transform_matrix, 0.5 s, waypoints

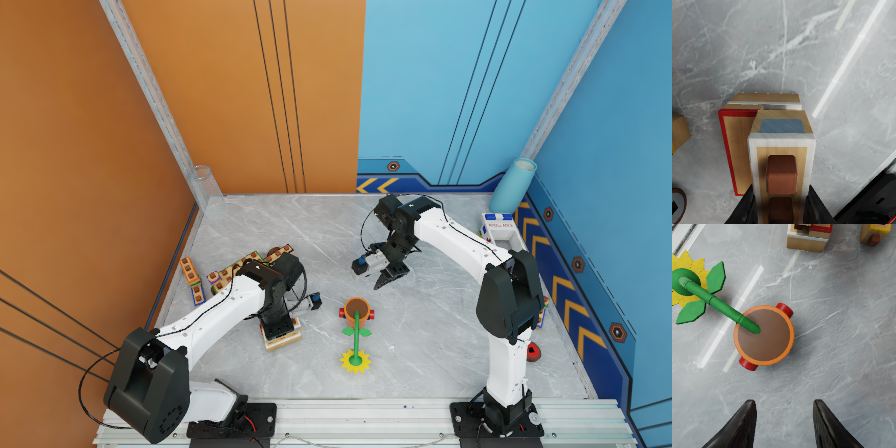R 296 -33 140, -21 43 -88, 86 51 5, 41. L 190 207 85, 3 1 -100, -92 -38 -3, 31. Camera -135 58 871, 65 1 -76, 0 -100 -1
right matrix: -0.466 0.860 -0.208 0.296 0.744 0.509 0.433 -0.033 0.478 0.047 -0.877 0.140; gripper: 0.041
left matrix: 0.379 -0.925 0.028 0.190 -0.925 -0.379 0.010 0.207 0.002 -0.030 -1.000 0.085; gripper: 0.031

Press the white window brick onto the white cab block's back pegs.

right matrix: -0.466 0.860 -0.210 0.295 0.744 0.509 0.433 -0.033 0.479 0.045 -0.877 0.140
left matrix: 0.379 -0.925 0.012 0.185 -0.925 -0.379 0.027 0.211 -0.020 -0.021 -1.000 0.077; gripper: 0.000
